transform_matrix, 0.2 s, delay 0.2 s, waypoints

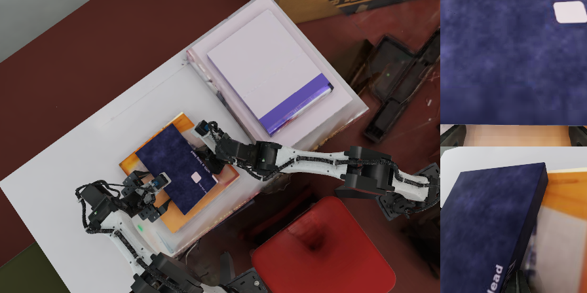R 407 183 49, 47 63 -61, 44 -77 -46, 0. L 376 334 52, 12 -62 -77, -99 -16 -2, 94. Camera 275 182 1283, 9 -5 -99, -49 -87 0
right matrix: 0.761 0.443 0.475 0.407 0.053 -0.771 0.634 0.183 0.647 -0.457 -0.610 0.049; gripper: 0.000
left matrix: 0.113 -0.986 0.119 0.376 -0.766 -0.163 -0.621 0.334 0.632 -0.021 -0.774 0.052; gripper: 0.094

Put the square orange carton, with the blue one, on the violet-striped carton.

right matrix: 0.751 0.501 0.430 0.406 0.082 -0.717 0.692 0.151 0.655 -0.485 -0.580 0.095
left matrix: 0.200 -0.980 0.002 0.344 -0.740 -0.152 -0.656 0.369 0.643 0.130 -0.755 0.063
